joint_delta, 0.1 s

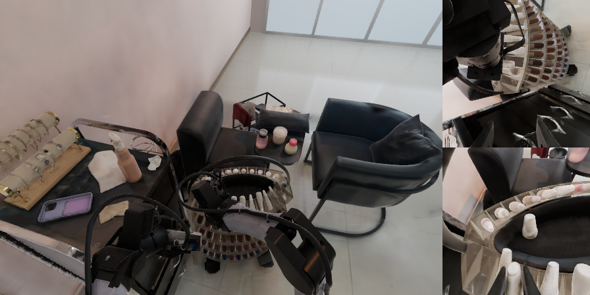R joints 41 107 66 -5 31 37, 415 21 378, 79 2 -61, -8 -99 -13, 15. L joints -13 49 45 -42 18 85, 241 119 470, 58 -45 -68, -73 9 -68, 42. Camera -58 2 1111, 70 -2 -71, -5 -100 -2

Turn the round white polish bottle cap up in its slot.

R504509498500523509485 L500504502498502501501
